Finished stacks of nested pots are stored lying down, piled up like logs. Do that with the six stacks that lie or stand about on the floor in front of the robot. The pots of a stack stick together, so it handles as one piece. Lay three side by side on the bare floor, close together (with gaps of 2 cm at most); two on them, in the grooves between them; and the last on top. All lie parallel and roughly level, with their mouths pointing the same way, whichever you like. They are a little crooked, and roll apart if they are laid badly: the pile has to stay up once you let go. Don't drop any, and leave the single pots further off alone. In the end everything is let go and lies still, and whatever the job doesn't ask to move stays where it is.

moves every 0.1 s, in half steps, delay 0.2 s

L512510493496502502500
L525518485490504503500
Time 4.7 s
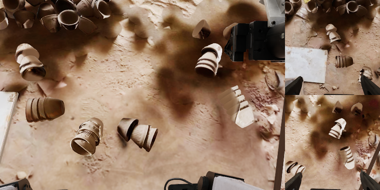C567 R557601319493588547600504508092 L423595318494587549600505504092

L556542469478512505500
L576560454468514508500
L599580445457518512500
L607588443453518514500
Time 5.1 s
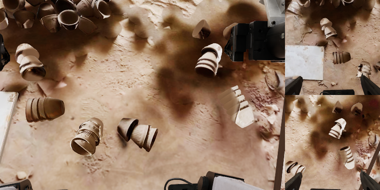C567 R557601319493588547600504508092 L430600315497591541600506496092

L611594446449518513500
L611602450447516511500
L613606450446516507500
L617604446444518505500
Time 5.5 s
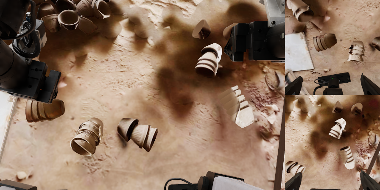C567 R557601319493588547600504508092 L452617306496599514596507475092

L596608455446512505500
L576614464450506507500
L547590484464498508500
L530564496474496507500
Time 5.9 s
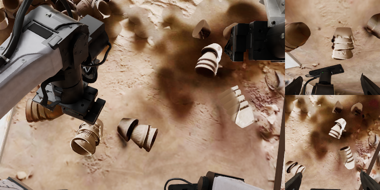C567 R557601319493588547600504508092 L469637299488598483592504460092

L518532501488496503500
L514514501
L512502501
L512500501
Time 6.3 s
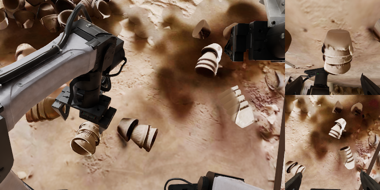C567 R557601319493588547600504508092 L472648298482593469591504460092

L512500501
L510500503
L508500502
L506500502
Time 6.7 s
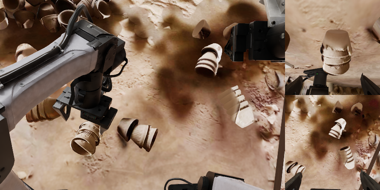C567 R557601319493588547600504508092 L473648297483594469592503460092

L504500504
L502498504
hold
hold
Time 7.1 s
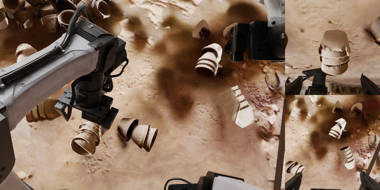C567 R557601319493588547600504508092 L474648297484594469592503461092

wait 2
L498516492
L495532484502498498500
L488558469
L482568457
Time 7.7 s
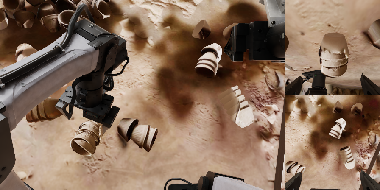C567 R557601319493588547600504508092 L475650299485594471592502461092

L484556459
L488542465
L493520480
L499506488
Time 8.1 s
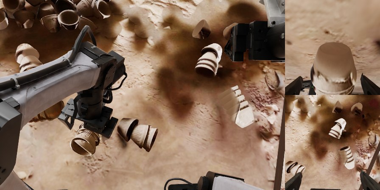C567 R557601319493588547600504508092 L473661295485594470592502461092

L498500492
L496500492
L496500492500500500495
L496500492500500500495
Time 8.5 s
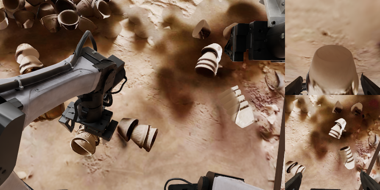C567 R557601319493588547600504508092 L473663294485594470592502461092

L496500492500500500494
L496498492500500500494
L495498490498500500494
L496498492500500500494
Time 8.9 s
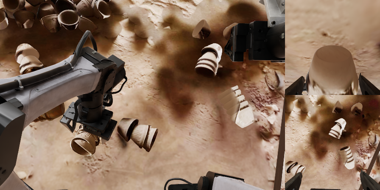C567 R557601319493588547600504508092 L473663294485594470592502461084

L498498496500500500494
L500496498500500500494
L500498500500500500494
L500498502502500498494
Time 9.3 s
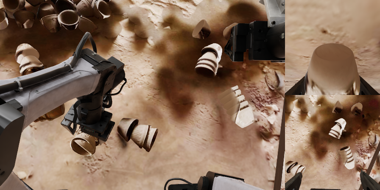C567 R557601319493588547600504508092 L473663293485594470592502461075

L500498502502500500494
L498498500500500500494
L498500502500500500495
L500500502502500500495
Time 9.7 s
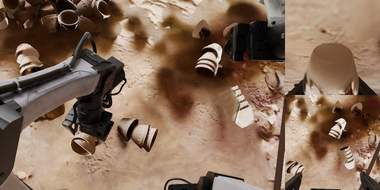C567 R557601319493588547600504508092 L473663293486594470592502462070

L502486506502500500507
L504472508
L515440527504502498500
L526412547508504496500
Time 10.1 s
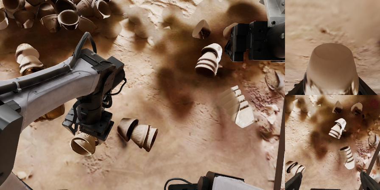C567 R557601319493588547600504508092 L473663293485594469592502462070

L545432592521512489500
L558466623527518487500
L563500641524524491500
L563518647524528495500
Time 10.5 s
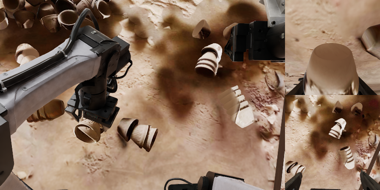C567 R557601319493588547600504508092 L479650301490597476592500460070

L553526635522528495500
L544528622522524497500
L522536583514518501500
L507544554508512502500
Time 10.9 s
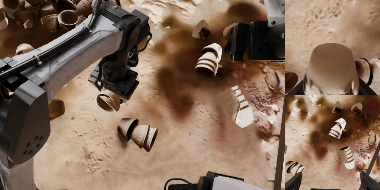C567 R557601319493588547600504508092 L492651322494599490587500450070

L494534530502506504500
L491522522502504504500
L489516515500504506500
L489516515500502506500
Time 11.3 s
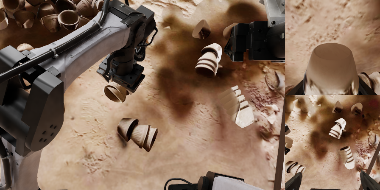C567 R557601319493588547600504508092 L495654329495600495584501446070

L489516515
L489516513
L493512514
L497504510
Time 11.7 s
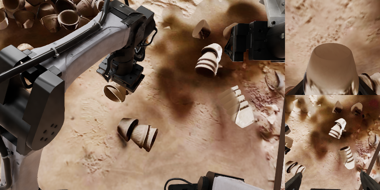C567 R557601319493588547600504508092 L495655329494600495584502445070

L500498506
hold
hold
hold
